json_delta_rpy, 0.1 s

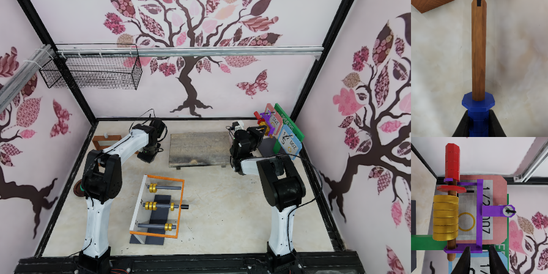R 497 -326 192, 67 -74 0, 0 0 100, 23. L 459 206 49, 22 26 -94, 92 -39 10, 20. Camera -124 -51 889, 64 -2 -77, -2 -100 0

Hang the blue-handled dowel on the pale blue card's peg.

{"right": {"grip": 0.23}, "left": {"position": {"x": 3.7, "y": -0.8, "z": 0.1}, "rotation": {"roll": -0.6, "pitch": -0.5, "yaw": 3.9}, "grip": 0.00}}
